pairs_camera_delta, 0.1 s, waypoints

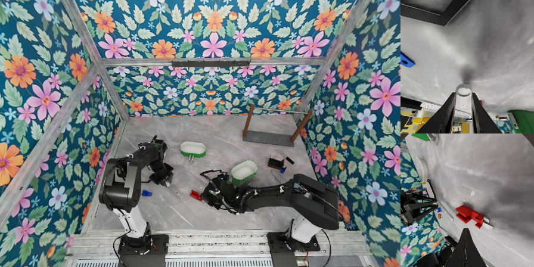R 9 290 842, -62 20 76, 64 69 34, 0. L -164 247 894, 20 74 64, 62 -60 50, 26. Camera 888, -1 -63 -78

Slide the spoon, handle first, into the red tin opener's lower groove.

R: position x=+0 y=+1 z=+0 rotation rx=+0.0 ry=+0.5 rz=-0.7 | L: position x=+13 y=-4 z=+14 rotation rx=+0.4 ry=-7.1 rz=-9.5 grip=-26
